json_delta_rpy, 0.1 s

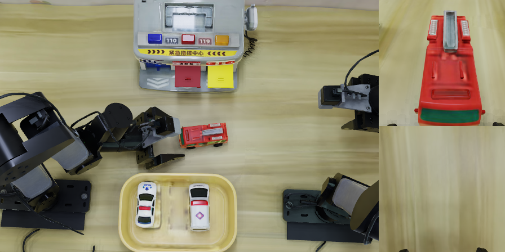R 178 -314 137, -1 37 -93, 100 1 0, 55. L 138 29 15, 15 -87 -48, -98 -18 3, 78. Camera -87 -10 1053, 24 1 -97, 4 -100 0

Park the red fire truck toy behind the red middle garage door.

{"right": {"grip": 0.60}, "left": {"position": {"x": 0.0, "y": 0.0, "z": -1.8}}}
